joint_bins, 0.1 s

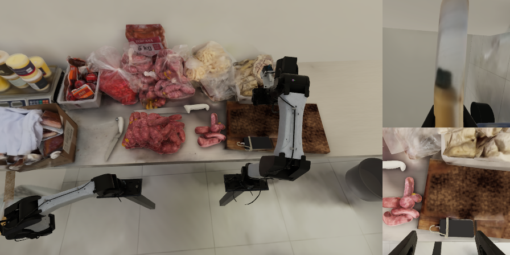R joints -12 76 97 -83 -5 -12, 277 -353 304, 47 -1 -88, 1 -100 1, 70. L joints 112 168 86 77 35 88, -124 889 -78, 24 97 -7, 6 -9 -99, 25. Camera -190 -36 915, 49 -2 -87, -4 -100 -1

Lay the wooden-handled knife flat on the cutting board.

128 128 128 128 128 128 190 140 128 131 125 136 128 0
